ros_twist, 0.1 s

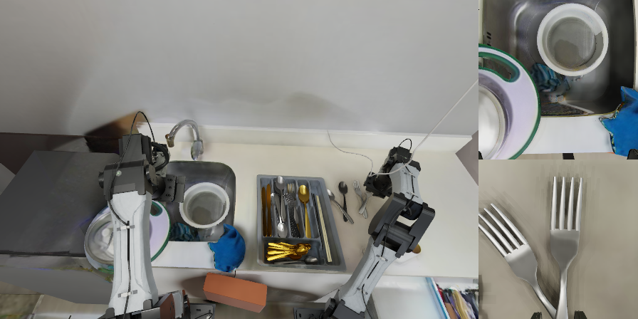R 443 -473 65, 20 -12 -97, -53 -85 0, 22. L 274 277 293, 43 -1 -90, 0 -100 1, 92. Camera -69 72 877, 63 0 -78, 3 -100 3

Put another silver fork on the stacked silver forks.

right_twist: {linear: {x: -0.005, y: -0.040, z: -0.053}, angular: {x: -0.08, y: 0.08, z: -0.19}}
right_gripper: {position: 0.022}
left_twist: {linear: {x: 0.000, y: 0.000, z: 0.000}, angular: {x: 0.00, y: 0.00, z: 0.00}}
left_gripper: {position: 0.092}
